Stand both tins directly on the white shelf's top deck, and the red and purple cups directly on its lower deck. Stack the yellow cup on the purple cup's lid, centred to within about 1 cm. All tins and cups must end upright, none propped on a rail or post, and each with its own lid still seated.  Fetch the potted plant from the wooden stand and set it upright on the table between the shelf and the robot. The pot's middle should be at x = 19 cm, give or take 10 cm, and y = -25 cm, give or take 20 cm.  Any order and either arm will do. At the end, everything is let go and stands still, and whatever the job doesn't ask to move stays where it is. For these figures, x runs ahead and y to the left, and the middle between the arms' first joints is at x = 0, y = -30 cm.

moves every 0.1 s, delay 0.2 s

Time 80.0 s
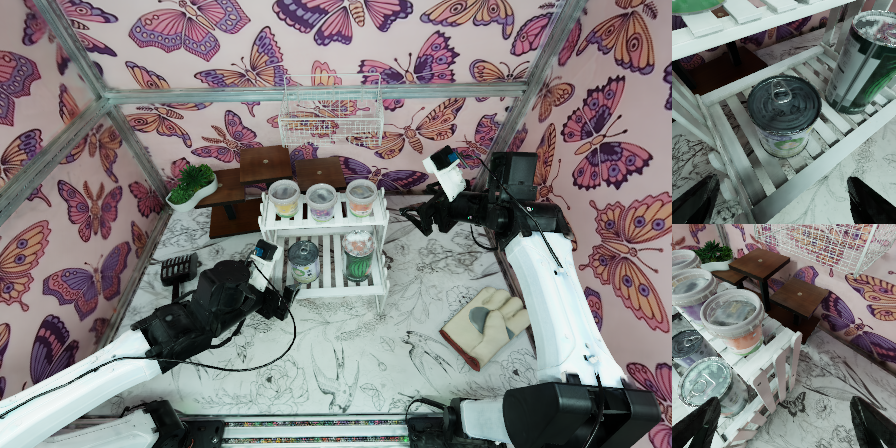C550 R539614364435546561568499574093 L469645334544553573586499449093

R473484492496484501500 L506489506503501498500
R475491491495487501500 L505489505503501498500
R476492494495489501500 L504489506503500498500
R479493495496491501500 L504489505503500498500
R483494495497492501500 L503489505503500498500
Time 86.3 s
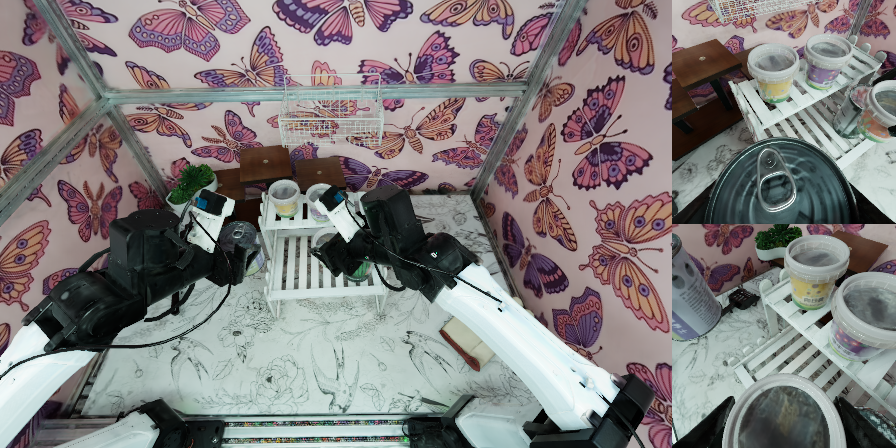C550 R490622341432554550560501580070 L454613335542551575588499452074

R480508513505510504500 L495488494
R474517512504510503500 L494487495
R479512510503508503500 L496489495
R482510513504508504500 L496490495
R481508515506508505500 L497491495
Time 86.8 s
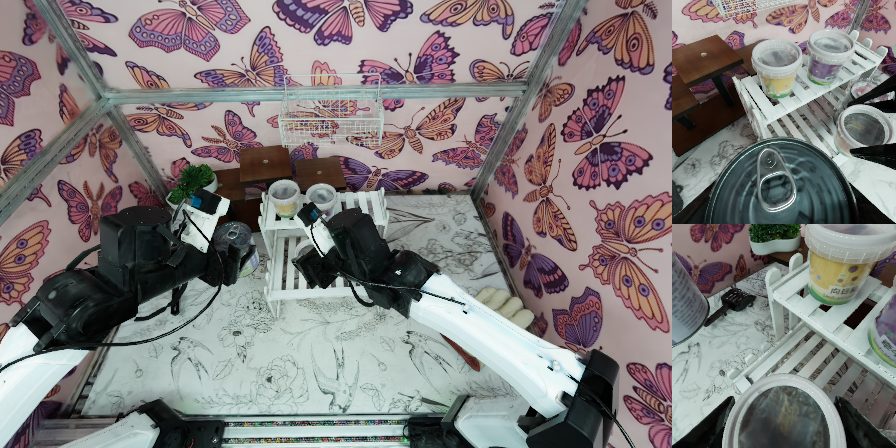C550 R480632340436555554565501576070 L452612334542552574587499452074

R478512515506508505500 L496490495502500499500
R483507512505506505500 L497490495
R489505514505505505500 L498491496
R492500516506505506500 L498492496
R492500516506504505500 L498492496
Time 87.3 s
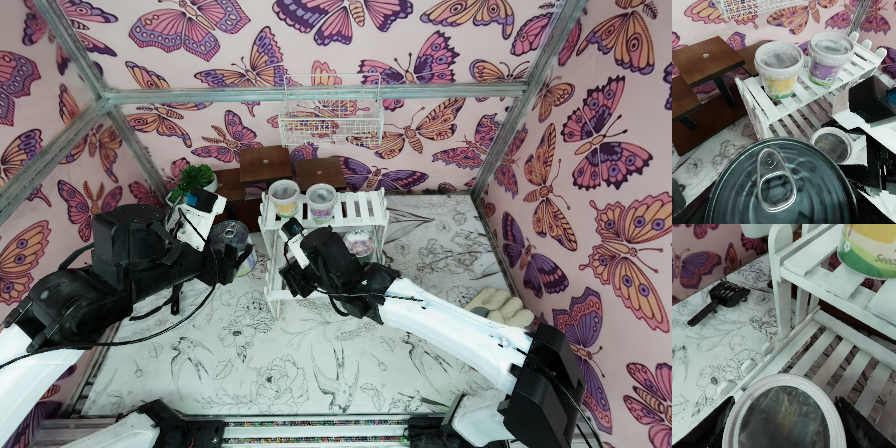C550 R473643342440556557569500572070 L451611334542552574587499451074

R492503515505503504500 L498492496
R494502512504502504500 L498492496
R496496510504502504500 L498492497
R497494509504502504500 L498494497
R498494508504502504500 L499496498
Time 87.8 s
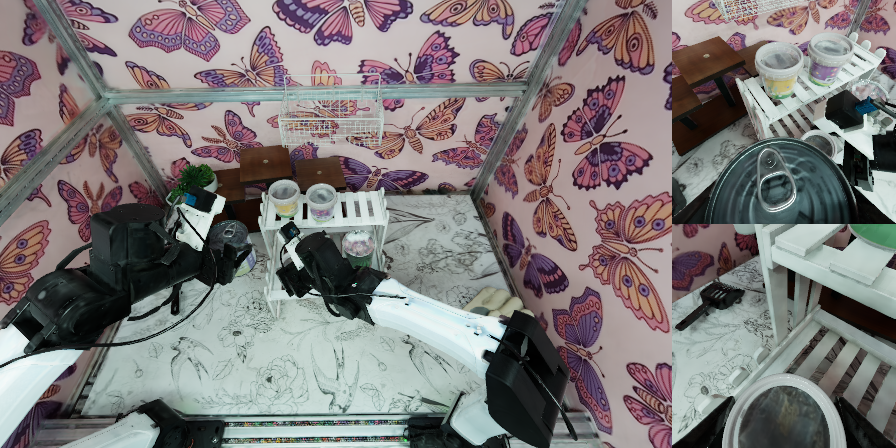C550 R470649346441554559570500571070 L451611334542552575587499451074

R499497507504502503500 L499498499
R500499507504502503500
R500500507503502503500
R500497507504502503500
R500493507504502503500
